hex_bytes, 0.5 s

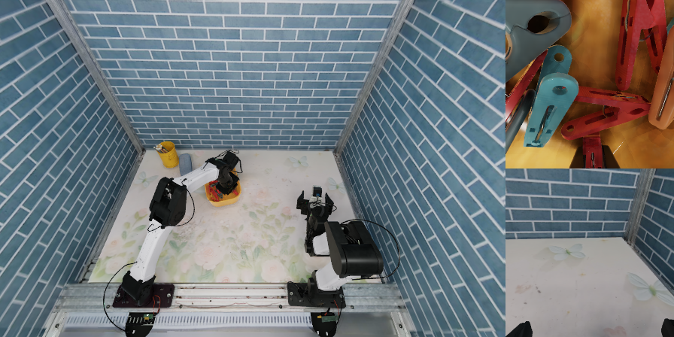R 275 751 485, 22 13 97, 97 -11 -20, 92. L -91 859 581, 18 96 20, 66 -27 70, 12. Camera 879, 1 77 64, 100 -1 0

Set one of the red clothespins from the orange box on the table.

80080080080080080000080582A7AE7CB80B803FFF
